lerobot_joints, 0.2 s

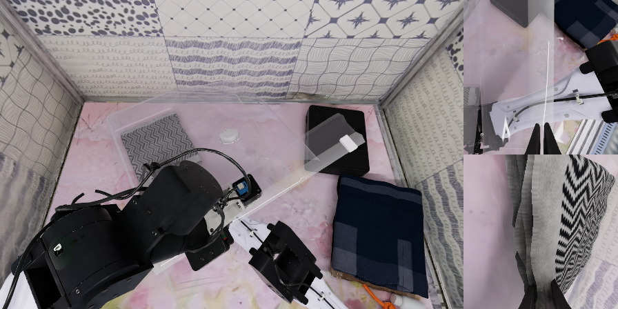R joints 51 151 125 -19 17 -77, 452 184 26, 64 34 -69, 59 36 72, 14. L joints -50 91 108 -74 4 9, 235 12 320, 28 -48 -83, -86 -51 0, 3. Camera 145 0 766, 44 0 -90, 1 -100 0
{"right_j1.pos": 51.3, "right_j2.pos": 151.2, "right_j3.pos": 125.2, "right_j4.pos": -18.8, "right_j5.pos": 16.9, "right_j6.pos": -77.3, "right_grip.pos": 15, "left_j1.pos": -50.0, "left_j2.pos": 90.6, "left_j3.pos": 108.1, "left_j4.pos": -73.6, "left_j5.pos": 3.7, "left_j6.pos": 8.8, "left_grip.pos": 4}

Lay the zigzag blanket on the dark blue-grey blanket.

{"right_j1.pos": 52.5, "right_j2.pos": 139.5, "right_j3.pos": 105.5, "right_j4.pos": -9.0, "right_j5.pos": 17.9, "right_j6.pos": -76.5, "right_grip.pos": 0, "left_j1.pos": -50.0, "left_j2.pos": 90.6, "left_j3.pos": 108.1, "left_j4.pos": -73.6, "left_j5.pos": 3.7, "left_j6.pos": 8.8, "left_grip.pos": 0}
